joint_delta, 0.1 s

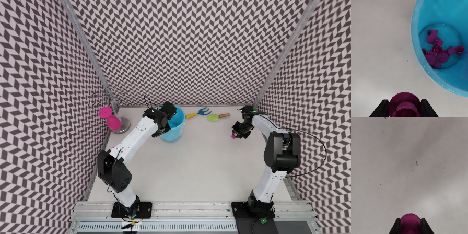R joints -4 111 85 -53 -9 41, 406 -306 82, 18 14 -97, -67 -70 -22, 22. L joints -30 97 97 -73 -23 -56, 350 177 227, 41 21 -89, 47 -88 1, 35. Camera -102 65 887, 64 2 -77, 0 -100 -2

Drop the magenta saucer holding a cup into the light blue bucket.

R514532535440419514494 L522596637469523558493
